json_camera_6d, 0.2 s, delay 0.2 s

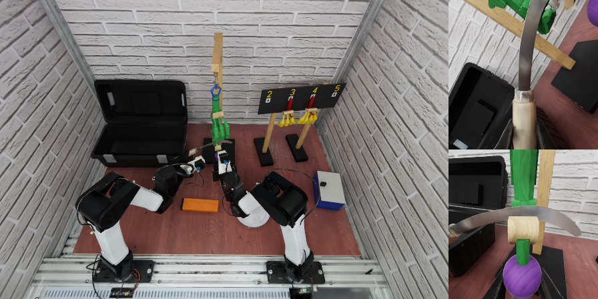R -22 38 937, -29 -75 60, 96 -23 17, 35. L -153 21 935, 28 -71 64, 49 68 54, 22. Camera 904, 1 -62 -79
{"right": {"position": [-0.022, 0.038, 0.937], "rotation": [-0.007, -0.622, -0.783, 0.958, -0.227, 0.172], "gripper": 0.035}, "left": {"position": [-0.153, 0.021, 0.935], "rotation": [0.824, -0.162, -0.543, 0.491, 0.683, 0.541], "gripper": 0.022}}

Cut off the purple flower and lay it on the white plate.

{"right": {"position": [-0.015, 0.056, 0.924], "rotation": [-0.006, -0.621, -0.784, 0.958, -0.229, 0.174], "gripper": 0.030}, "left": {"position": [-0.152, 0.016, 0.920], "rotation": [0.832, -0.178, -0.525, 0.488, 0.687, 0.539], "gripper": 0.000}}
